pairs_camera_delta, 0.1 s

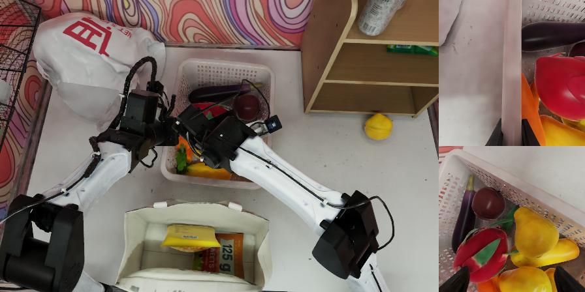R 43 -21 839, 25 -19 95, 43 90 6, 80. L -121 -48 903, 28 -19 94, 96 0 -29, 15. Camera 905, 1 -39 -92

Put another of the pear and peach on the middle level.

R: position x=+8 y=+23 z=+12 rotation rx=-3.7 ry=+4.3 rz=-1.3 grip=+1 | L: position x=+0 y=+0 z=+0 rotation rx=+0.0 ry=+0.0 rz=+0.1 grip=-5
